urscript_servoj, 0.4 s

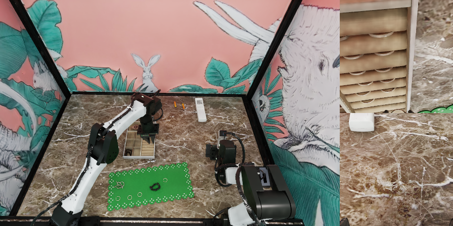R joints 3 86 19 34 8 0, 356 -312 57, 83 -10 -55, -7 -99 8, 91. L joints -36 150 142 -90 14 -30, 373 25 53, -25 -13 -96, 0 -99 13, 18. Camera -111 -60 884, 63 -1 -78, 1 -100 2
servoj([0.0534, 1.5045, 0.3349, 0.5947, 0.1424, -0.0078]) # right
rq_move(0) # right
servoj([-0.6235, 2.6150, 2.4742, -1.5738, 0.2406, -0.5241]) # left
rq_move(205) # left

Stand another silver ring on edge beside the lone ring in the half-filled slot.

servoj([-0.6193, 2.6198, 2.4773, -1.5832, 0.2455, -0.5190]) # left
rq_move(217) # left
